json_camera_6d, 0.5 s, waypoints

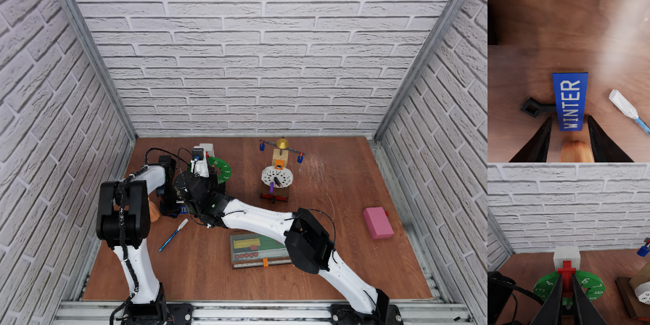R -130 -4 846, 1 -70 72, 100 1 0, 13. L -265 180 981, -1 61 79, 17 78 -60, 50. Camera 896, 0 -62 -79
{"right": {"position": [-0.130, -0.004, 0.846], "rotation": [0.005, -0.718, -0.696, 1.000, 0.008, -0.002], "gripper": 0.013}, "left": {"position": [-0.265, 0.180, 0.981], "rotation": [0.985, -0.130, 0.110, 0.170, 0.779, -0.604], "gripper": 0.050}}

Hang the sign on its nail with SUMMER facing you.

{"right": {"position": [-0.130, -0.004, 0.846], "rotation": [0.005, -0.718, -0.696, 1.000, 0.009, -0.003], "gripper": 0.000}, "left": {"position": [-0.265, 0.183, 0.982], "rotation": [0.985, -0.130, 0.111, 0.171, 0.775, -0.608], "gripper": 0.045}}
